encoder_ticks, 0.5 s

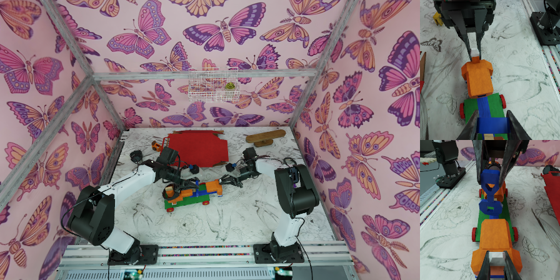R joints 13 105 60 -37 -69 -82, 281 -76 119, -16 92 -36, 98 18 0, 15. L joints -27 91 59 -32 49 53, 255 37 152, -7 -80 -59, -100 5 5, 32. Camera -107 -27 906, 63 0 -77, -1 -100 -1
2191,3244,2732,1630,1265,1116,15,1745,3081,2716,1688,2600,2653,32

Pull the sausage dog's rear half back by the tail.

2155,3281,2772,1508,1231,1001,14,1745,3081,2716,1688,2600,2653,21
